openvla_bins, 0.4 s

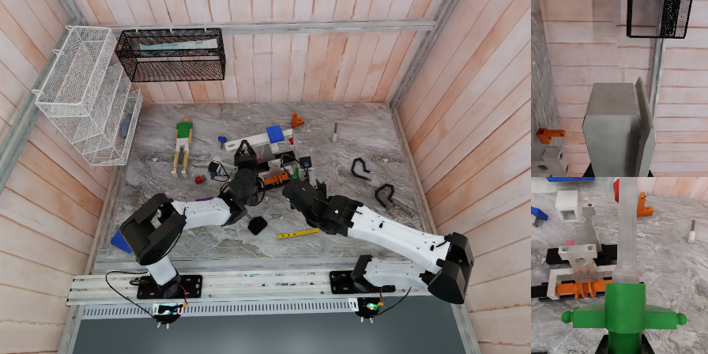R 109 17 859, -8 -43 90, 99 -15 2, 20. L -65 -99 905, -9 -88 47, -3 -47 -88, 24. Camera 966, -1 -49 -87

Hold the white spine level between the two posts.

128 128 128 128 128 128 0 127 132 136 144 123 129 0
